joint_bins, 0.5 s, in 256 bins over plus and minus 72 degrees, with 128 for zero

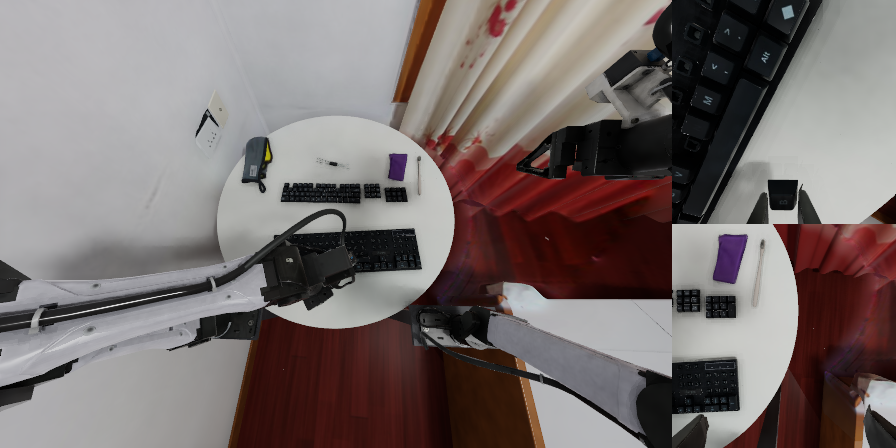R joints -13 78 98 -85 -6 -12, 273 -352 315, 46 2 -89, 2 -100 -1, 92. L joints -69 90 52 -46 1 -11, 98 53 50, 3 -10 -99, -85 -53 3, 16. Camera 54 -3 573, 38 2 -92, 3 -100 -1

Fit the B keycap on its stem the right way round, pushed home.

128 128 128 128 128 128 255 144 137 137 123 128 164 27
